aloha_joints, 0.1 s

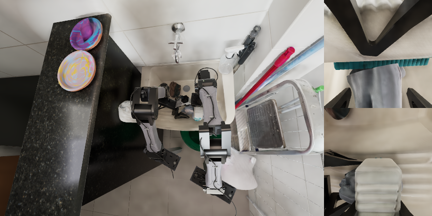R joints 29 128 101 -66 -11 6, 343 82 28, -16 14 -98, 36 -91 -19, 38. L joints 23 127 61 -46 57 95, 297 128 -26, 13 -85 -51, -89 -33 33, 82. Camera 151 -10 876, 10 31 -95, 45 -86 -23
[0.403, 2.221, 1.058, -0.795, 0.999, 1.654, 0.89, 0.511, 2.242, 1.759, -1.151, -0.190, 0.112, 0.42]

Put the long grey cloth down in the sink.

[0.403, 2.216, 1.062, -0.794, 0.994, 1.655, 0.89, 0.514, 2.239, 1.759, -1.151, -0.194, 0.115, 0.00]
